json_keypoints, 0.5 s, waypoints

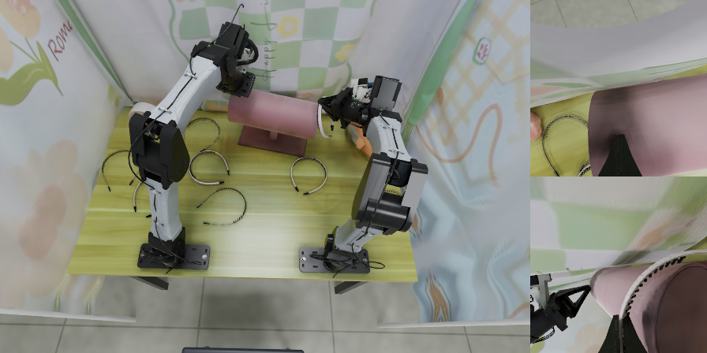R 411 -186 220, 61 69 -38, -14 -38 -91, 4. L 457 51 214, 47 -17 -87, -35 -94 0, 0. Camera -185 -21 885, 46 0 -89, 2 -100 2
{"right": {"points": [337.5, -268.9, 265.7, 412.4, -181.0, 230.8, 408.9, -190.3, 208.5]}, "left": {"points": [401.2, 72.3, 318.1, 453.6, 42.0, 214.0, 460.7, 60.8, 214.1]}}

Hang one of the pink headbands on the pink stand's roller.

{"right": {"points": [336.4, -257.5, 262.8, 410.4, -169.6, 226.8, 407.6, -177.1, 208.4]}, "left": {"points": [401.9, 70.0, 294.1, 445.2, 41.9, 185.3, 452.6, 60.4, 185.3]}}
